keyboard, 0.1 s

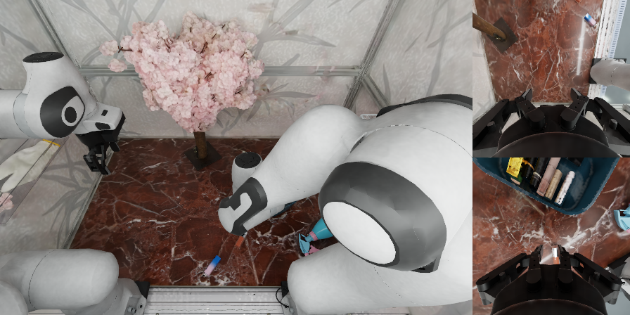R 30 793 379, 1 100 -2, 81 -2 -59, 34. L -389 544 449, -2 100 1, 2 1 -100, 85. Camera 872, -1 76 65, 100 1 0

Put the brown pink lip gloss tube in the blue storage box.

R> a1 f1 s4 q1
